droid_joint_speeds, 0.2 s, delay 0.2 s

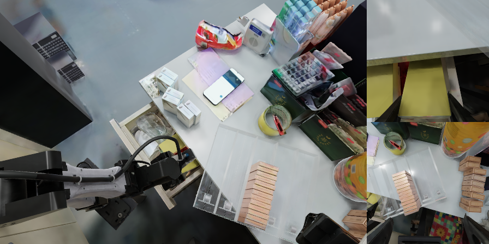R joints -12 77 99 -85 -6 -11, 273 -243 766, 48 2 -88, 1 -100 -2, 92. L joints -35 80 10 17 -9 -11, 228 78 435, 58 -21 -79, -35 -94 0, 56. Camera 150 -1 1218, 25 20 -95, 64 -77 0

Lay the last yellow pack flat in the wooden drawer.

[0.00, 0.00, 0.00, 0.00, 0.00, 0.00, 0.00, 0.02, 0.15, 0.00, 0.06, 0.05, 0.01, 0.41]
